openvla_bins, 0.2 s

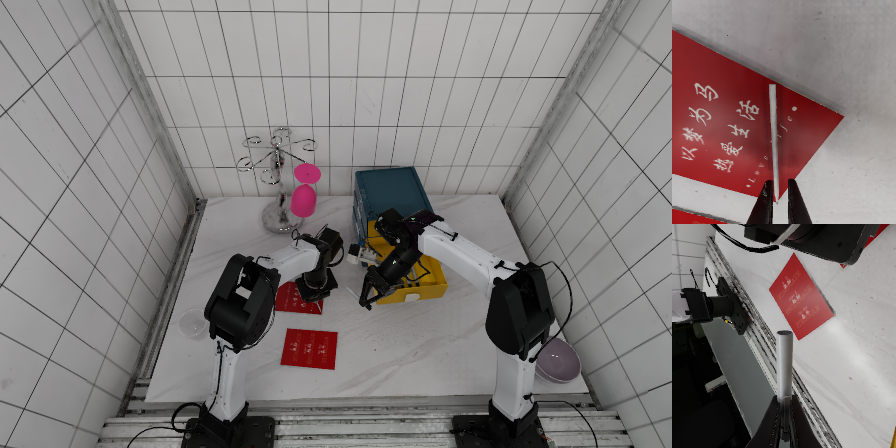R 69 184 807, -59 76 28, 51 8 86, 9. L -51 212 969, 1 63 78, 92 -31 23, 9. Camera 906, 1 -64 -77

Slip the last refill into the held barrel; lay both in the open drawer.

128 128 128 128 128 128 0 128 128 128 128 128 128 24
